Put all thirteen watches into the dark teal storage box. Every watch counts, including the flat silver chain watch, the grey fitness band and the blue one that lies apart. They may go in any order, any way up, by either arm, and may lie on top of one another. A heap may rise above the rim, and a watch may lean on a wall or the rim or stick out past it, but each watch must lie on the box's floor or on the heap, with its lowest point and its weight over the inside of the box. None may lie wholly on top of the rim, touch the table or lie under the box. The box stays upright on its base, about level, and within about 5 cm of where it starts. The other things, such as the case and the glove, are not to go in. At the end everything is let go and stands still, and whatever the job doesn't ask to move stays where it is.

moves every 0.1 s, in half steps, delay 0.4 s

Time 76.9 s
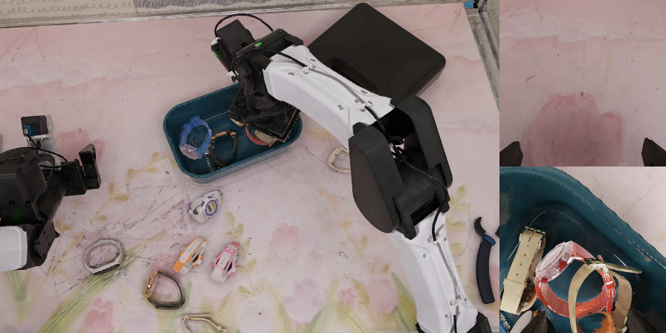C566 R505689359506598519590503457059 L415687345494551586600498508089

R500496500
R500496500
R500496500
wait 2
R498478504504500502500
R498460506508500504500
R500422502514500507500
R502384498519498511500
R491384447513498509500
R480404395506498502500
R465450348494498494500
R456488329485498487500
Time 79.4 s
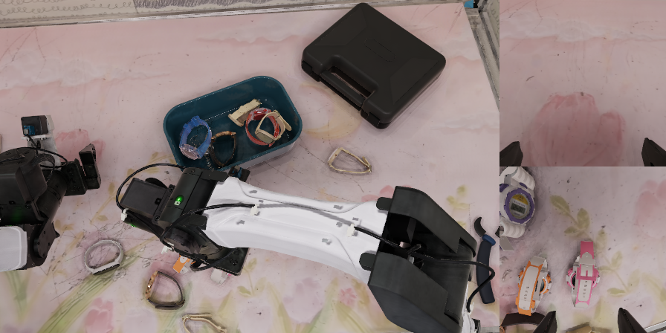C566 R487682295510599512595494468045 L415687345494551586600498508089

R506490498504504500500
R506490498
R506490498
R506490498
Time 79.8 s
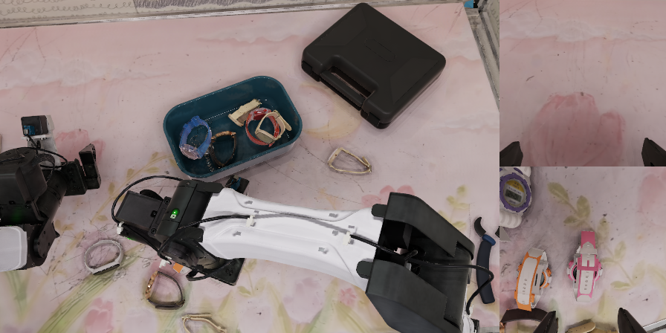C566 R486683294509599513594496465045 L415687345494551586600498508089

R506494500
R504498500
R504502500
hold
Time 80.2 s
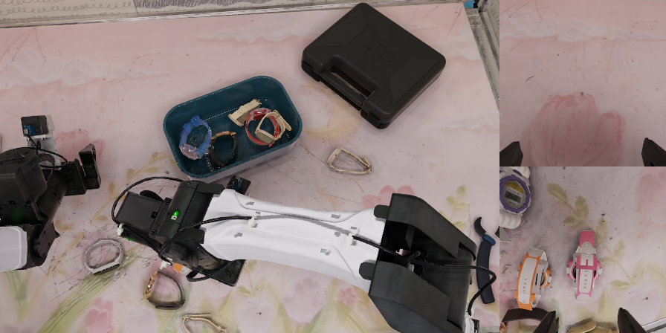C566 R486682293509599513593496464045 L415687345494551586600498508089

hold
hold
hold
hold
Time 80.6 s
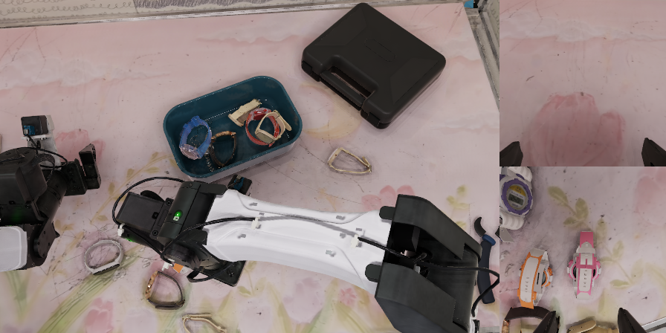C566 R487681294509599515593497463045 L415687345494551586600498508089

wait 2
R493514510502502504500
R485526519502506508500
R487548523502508508500
R486564525504512508500
R495572522502510504500
R497572518500508500500
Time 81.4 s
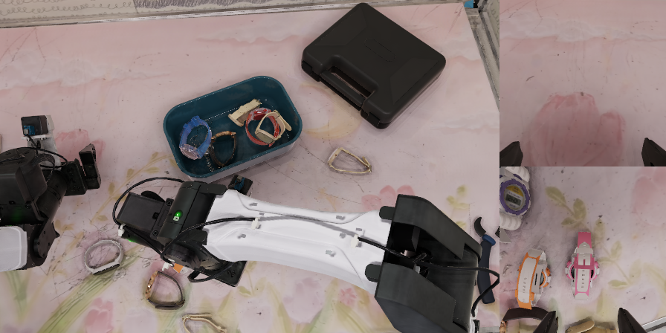C566 R487682294509599514593497463045 L415687345494551586600498508089

R499556514500506500500
R501542512498504498500
R501528510500504500495
R499522510500504500495
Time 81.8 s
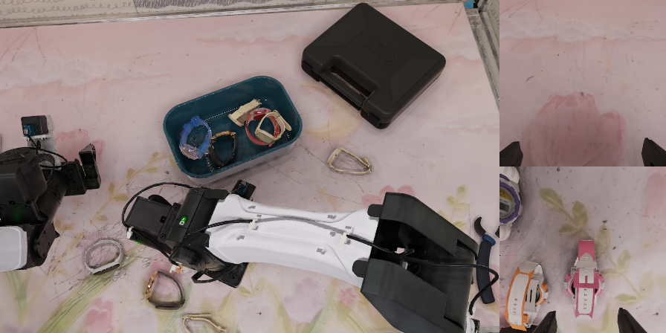C566 R487689295508599515592498461045 L415687345494551586600498508089

R500520508500502500492
R500518508500502500492
R500518508498502498492
R500516508498502498492
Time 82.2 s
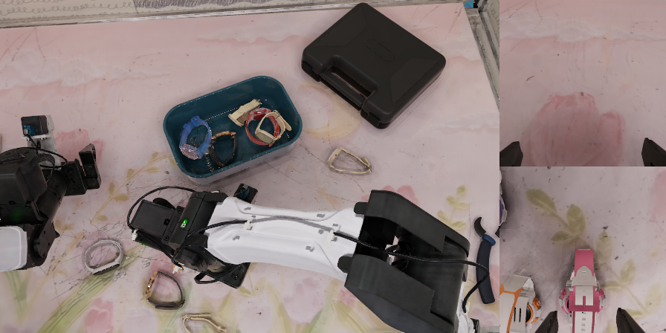C566 R488693295509599514592497460042 L415687345494551586600498508089

R500514508500502500492
R496508506500502500492
R496502502500500502492
R498500500500500500492
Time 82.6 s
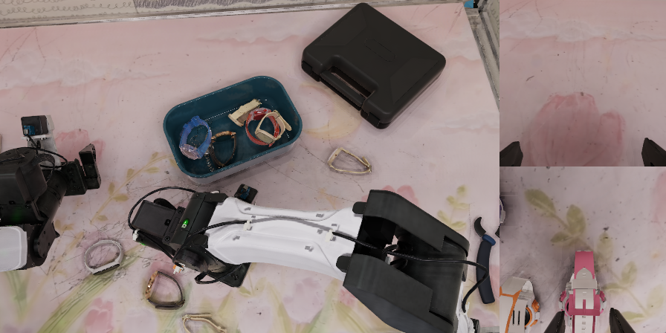C566 R488694296510599514592497460031 L415687345494551586600498508089

R498500500500500500492
R500500500500500500492
R500500500500500500493
R500500500500500500494
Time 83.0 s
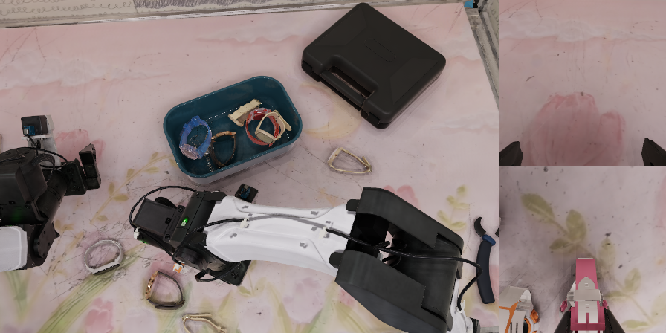C566 R488695296510599514591497459021 L415687345494551586600498508089

R500500500500500500495
R500500500500500500495
R514476493496500494506
R531452488495500486500
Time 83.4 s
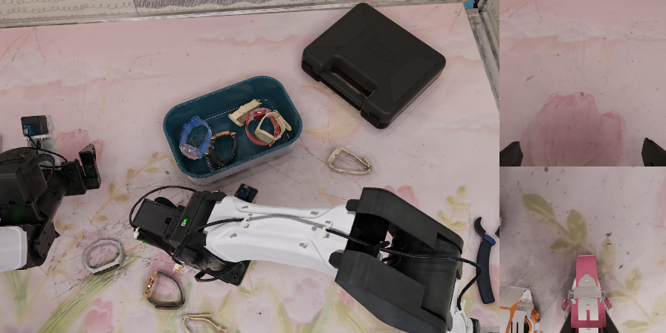C566 R488695296510599514591497459014 L415687345494551586600498508089

R524414499495500488500
R511380513496500494500
R490388533500500504500
R481410543504498508500
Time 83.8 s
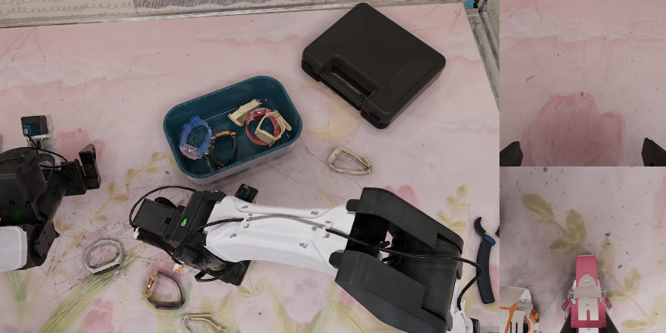C566 R489695296511598514591495459014 L415687345494551586600498508089

R494446526
R504472508
R510490495498496496500
R508492494
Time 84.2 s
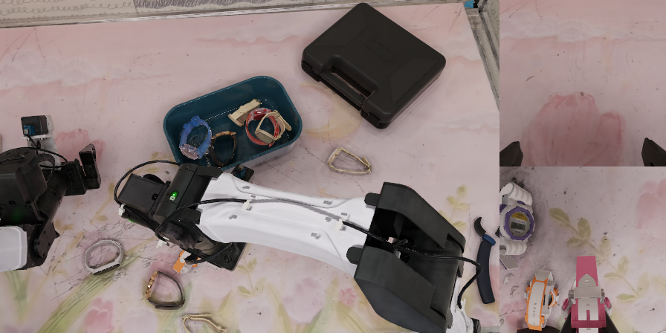C566 R486681300511598514590496457014 L415687345494551586600498508089

R504492496
R504492496
R502492496
R500494498
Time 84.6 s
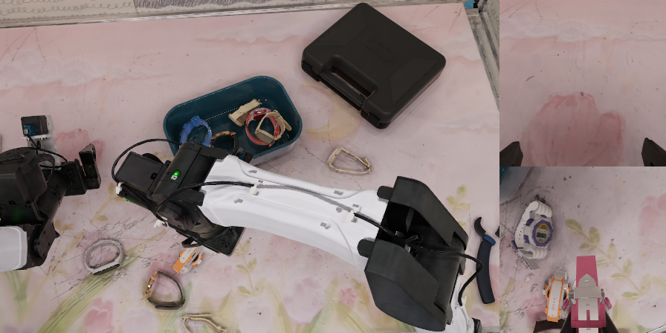C566 R486677304509599514590498457014 L415687345494551586600498508089

R498494498
R496494500
R496494500
R496494500
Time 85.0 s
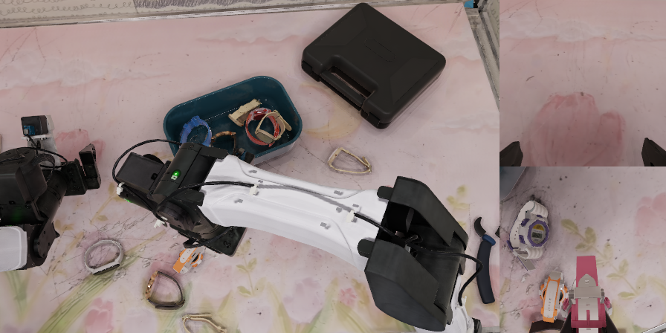C566 R487677303511598514590496458014 L415687345494551586600498508089

R498496498
hold
hold
hold
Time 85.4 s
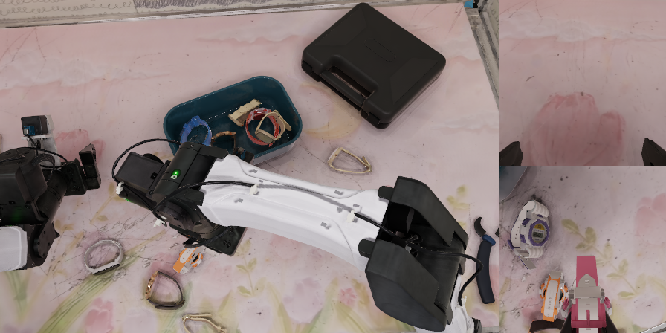C566 R486677303511599514591496458014 L415687345494551586600498508089

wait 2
R501488518500486502500
R500478536500472502500
R497462576502454504500
R497454608502442504500
R502462638502428502500
R503484648502418498500
R501516648500412492500
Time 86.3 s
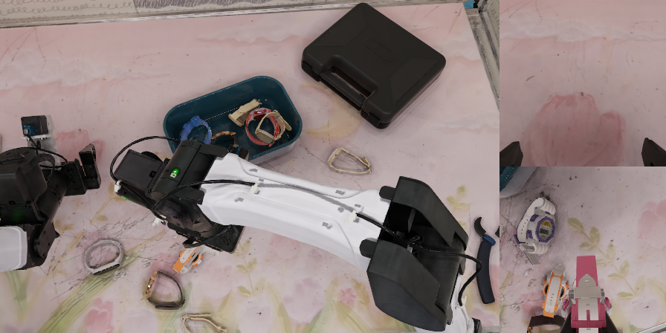C566 R485675305508599515594497466014 L415687345494551586600498508089

R497530644500408492500
R493558620500412494500
R492582596502416496500
R493598556500432496500
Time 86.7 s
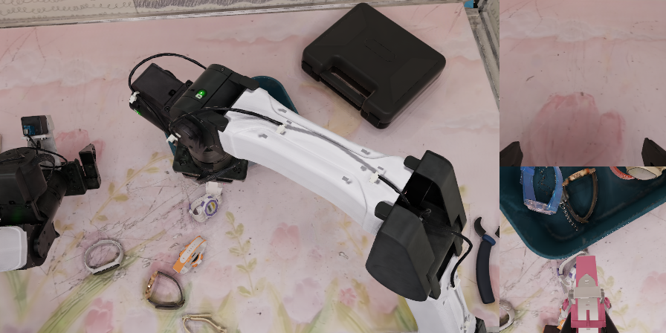C566 R485664328498598522600503494014 L415687345494551586600498508089

R482602535502446502500
R477592517502464504500
R477576515502478508500
R477544519503488510514
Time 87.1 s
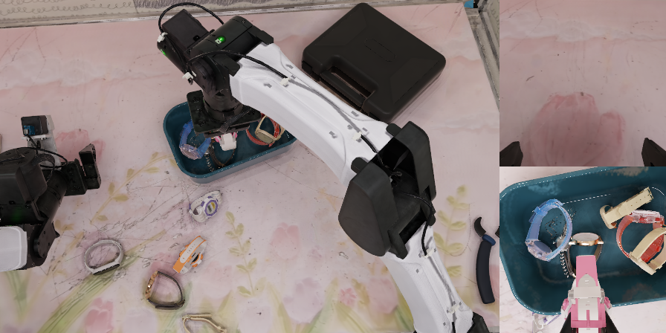C566 R488670347494597522595498531014 L415687345494551586600498508089

R479528519501494510513
R483520515502496508508
R487520511498498508500
R489522509498500506500
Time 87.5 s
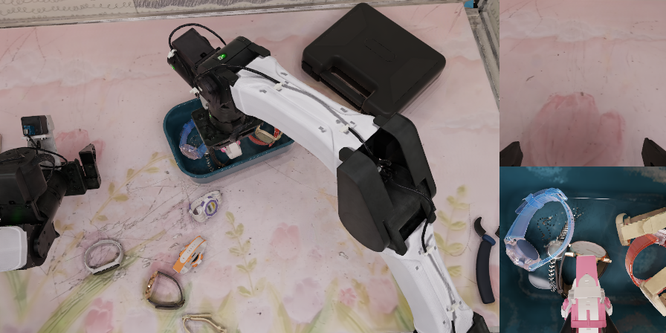C566 R488681347493598521588496547016 L415687345494551586600498508089

R490522507498500506500
R492522506
R494520504
R500518500
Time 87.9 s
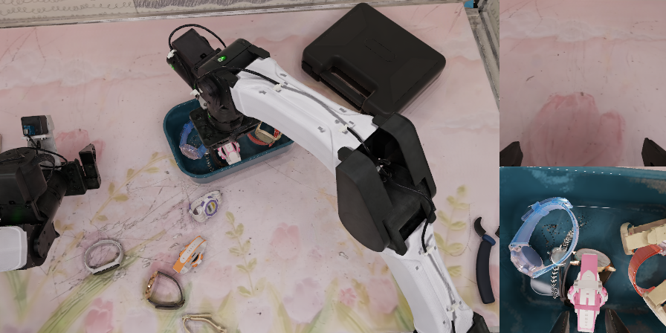C566 R487682348491597522587497549026 L415687345494551586600498508089

R502512498
R504506498
R504502498
R504500498
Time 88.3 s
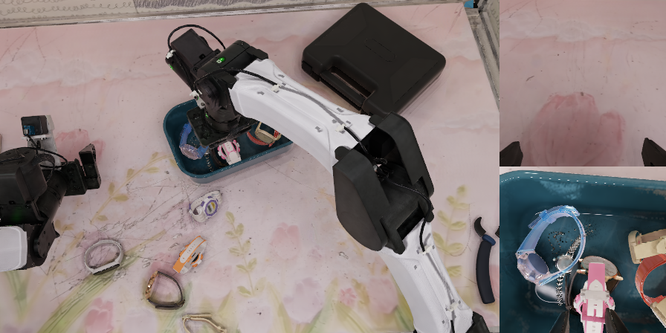C566 R485683349488597523587499550026 L415687345494551586600498508089

R504500498
R504500498
R504500498
hold
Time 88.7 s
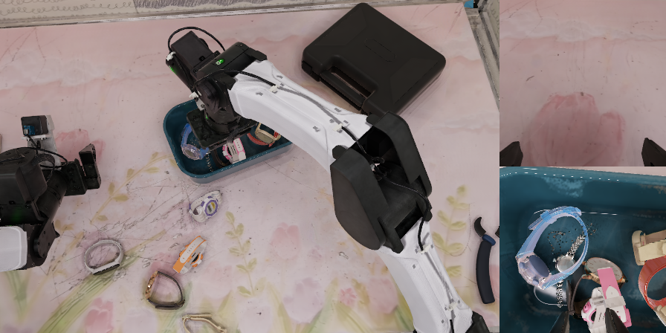C566 R485684349488597522587499550026 L415687345494551586600498508089

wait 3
R500482500502500502500
R498464502504500504500
R498428502509500511500
R500390500515500515500
R549388491513490511500
R595398484510482507500
R637430482504470500511
R647456491500462498511
R641476493502450498515
R633482488504442500509
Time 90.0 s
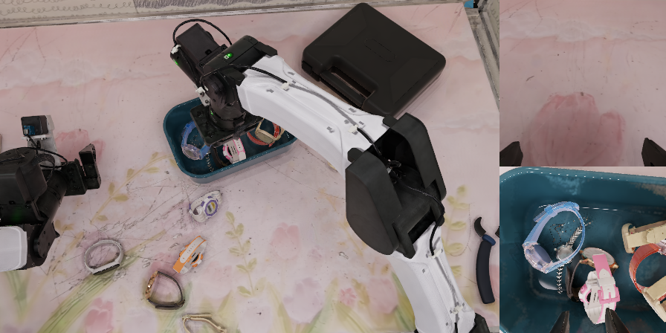C566 R489677347487597522586500551026 L415687345494551586600498508089

R627492486508436504514
R623496491511434509510
R608508497515434511514
R592516500517436511509
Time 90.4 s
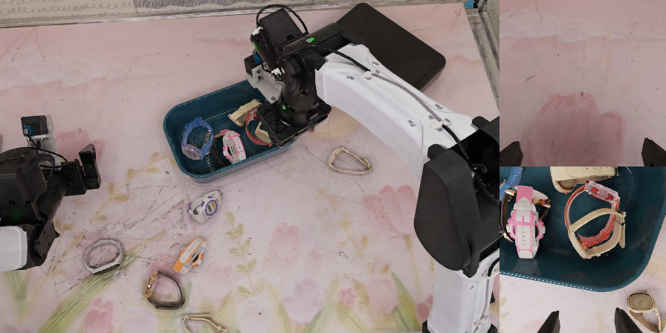C566 R517674344489598515579499562042 L415687345494551586600498508089

R558512504517440511507
R534504508519446511500
R505488514519458511500
R491478513517472509500
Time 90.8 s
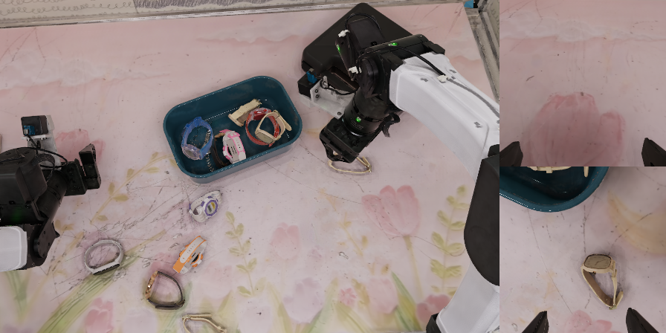C566 R542679341485598509562502578060 L415687345494551586600498508089

R485472515515484509500
R485472513512490507500
R487472511510494507500
R487472509510496507500
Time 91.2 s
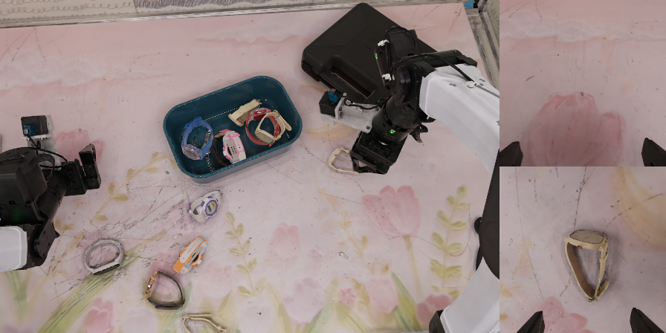C566 R550684339481598507544502590064 L415687345494551586600498508089

R489474509510498507500
R493480510508500504500
R496490508
R498498506
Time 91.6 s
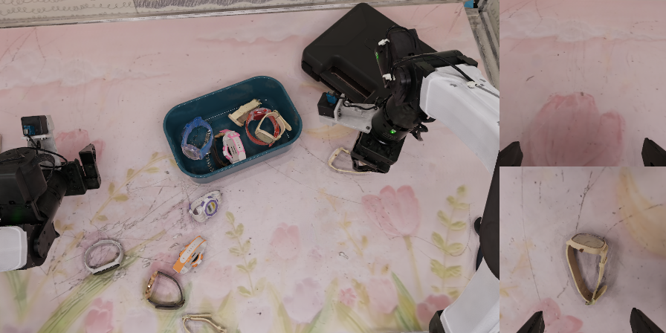C566 R549683340479597509540500592064 L415687345494551586600498508089

R500500506
R500500506
R500500504
hold
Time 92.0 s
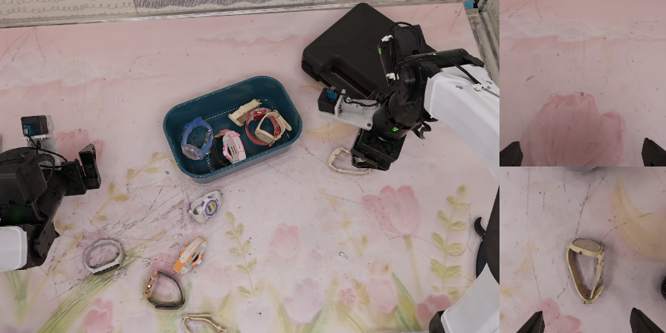C566 R549681340476596512539498592064 L415687345494551586600498508089

hold
R502504500
hold
hold
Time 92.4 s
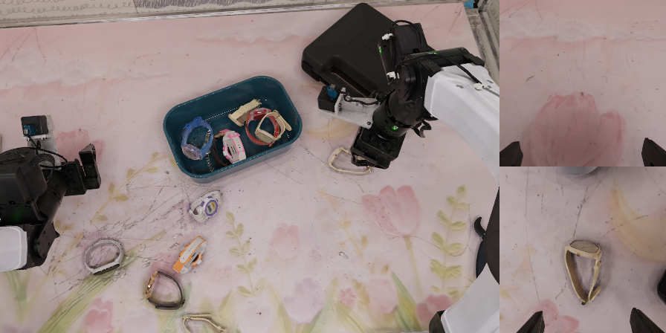C566 R548680341476596513539497592064 L415687345494551586600498508089

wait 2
R489512509502502500500
R479520523508502500500
R470542526508504500500
R460562524506506500500
R469578510500506500500
R480586501496506498500
R490576495496506498500
R492564494496504496500
